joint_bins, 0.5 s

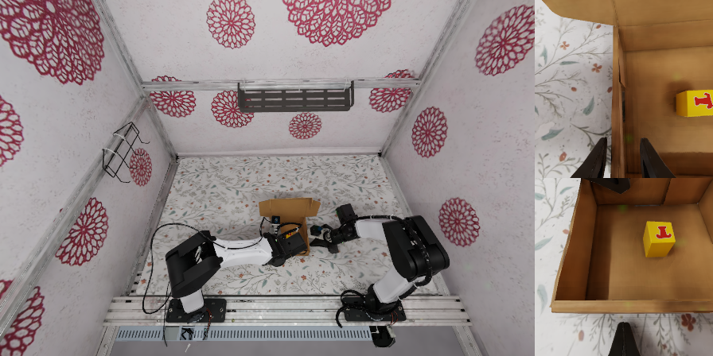R joints 12 96 36 -18 -49 -72, 230 -127 18, -1 76 -65, 100 0 -2, 0. L joints -65 101 59 -35 -33 -58, 225 37 49, 58 7 -81, -3 -99 -10, 32. Camera -126 41 891, 63 1 -78, -1 -100 -2

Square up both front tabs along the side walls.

128 128 128 128 128 128 0 128 128 128 128 128 129 88
